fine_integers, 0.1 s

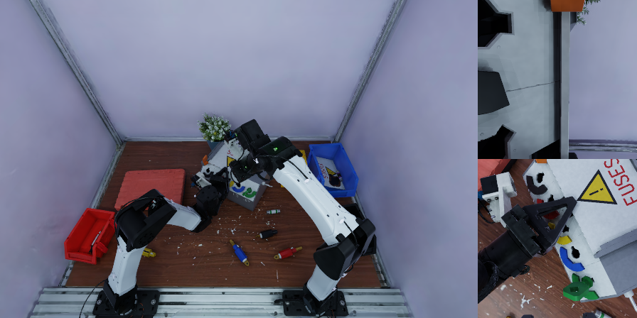R 329 -64 291, 45 33 -83, 59 -81 0, 32. L 442 -3 138, 97 -24 0, 0 1 100, 4. Camera -117 -69 877, 64 1 -77, 0 -100 -1
32950,-6441,29147,-27027,-8736,-8251,3152,44198,-337,13823,13081,10305,10214,378

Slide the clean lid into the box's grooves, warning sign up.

32955,-6434,29135,-27028,-8737,-8245,3216,43455,-629,13522,12933,10586,10493,0
